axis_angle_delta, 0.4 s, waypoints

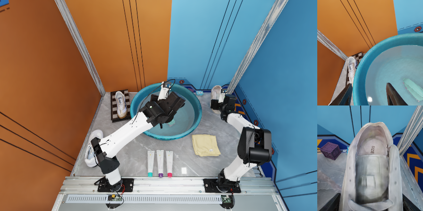R 508 -371 168, 87 -13 -47, -12 -99 5, 81. L 347 70 382, 91 23 -35, 8 -92 -39, 50. Camera -124 57 882, 64 1 -77, 1 -100 0

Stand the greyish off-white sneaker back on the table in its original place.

right position: 0.9 -3.4 -6.6; rotation: 0.34 0.03 -0.94 8.4; gripper: 4.1
left position: -0.3 0.7 -0.6; rotation: 0.89 0.45 -0.01 3.5; gripper: 5.0
